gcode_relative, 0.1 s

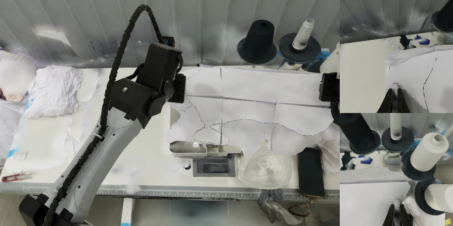R 414 -340 282, 70 -2 -72, -5 -100 -2, 9. L 409 62 301, 70 -11 -70, -15 -99 1, 9. Camera -7 -1 866, 50 9 -86, 4 -100 -8

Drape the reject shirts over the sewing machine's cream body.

T1 G91 G1 X0.1 Y0.1 Z0.5 A0.0 B0.0 C0.0 S0.0
T2 G91 G1 X-0.1 Y0.1 Z0.5 A0.0 B0.0 C0.0 S0.0
